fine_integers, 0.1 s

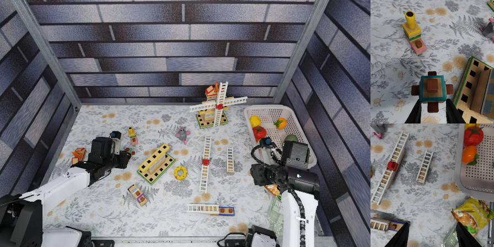R 216 -326 205, 56 10 -82, 17 -99 0, 58. L 347 202 91, 66 -25 -70, -20 -97 16, 30. Camera -120 -59 874, 64 0 -77, 0 -100 0
21633,-32573,20521,-29389,-2495,-9119,5782,34705,20179,9093,27063,-1847,10807,3035

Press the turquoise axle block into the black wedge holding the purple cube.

21633,-32573,20521,-29388,-2493,-9136,5786,31224,20133,8116,27906,54,6100,0
